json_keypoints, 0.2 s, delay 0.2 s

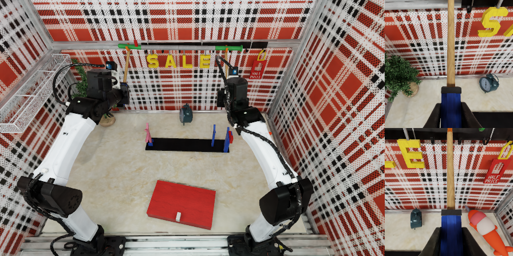R 489 -212 392, 95 -3 -32, -2 -100 1, 24. L 490 217 399, 90 -2 -43, -4 -100 -3, 24. Camera -124 -61 882, 65 -1 -76, -1 -100 0
{"right": {"points": [375.6, -209.1, 429.5, 490.0, -190.2, 391.3, 488.9, -234.1, 391.9]}, "left": {"points": [381.5, 219.0, 450.8, 489.0, 194.7, 398.5, 490.5, 238.4, 399.7]}}

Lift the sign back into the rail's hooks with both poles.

{"right": {"points": [396.1, -208.8, 426.8, 510.8, -197.4, 391.9, 511.0, -217.4, 391.8]}, "left": {"points": [399.9, 219.2, 443.6, 507.9, 204.7, 392.3, 509.0, 224.7, 392.8]}}
